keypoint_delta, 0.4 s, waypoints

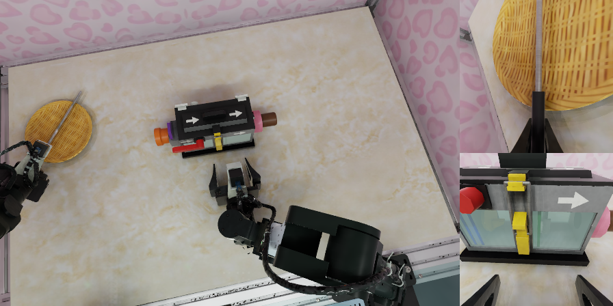R 5 729 176, -19 20 96, 98 -1 20, 78. L -502 743 176, -20 74 65, 80 50 -33, 12. Camera 767, 0 96 28, 100 0 0

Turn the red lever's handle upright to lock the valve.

R500500500 L501499497508506497490494504
